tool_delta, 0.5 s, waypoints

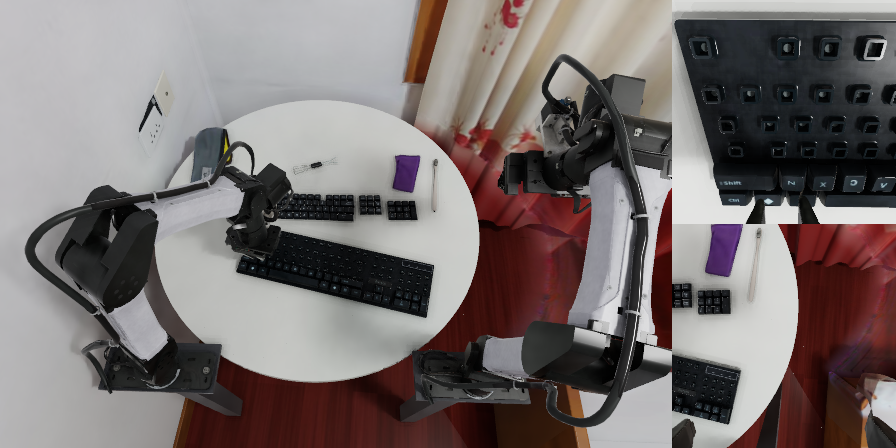R 342 559 412, -1 90 45, 100 2 -2, 92. L -159 820 399, -1 100 -2, 98 1 -22, 16. Camera 869, 2 86 50, 100 -2 0

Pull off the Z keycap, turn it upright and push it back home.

R500500500 L498507516500501500501
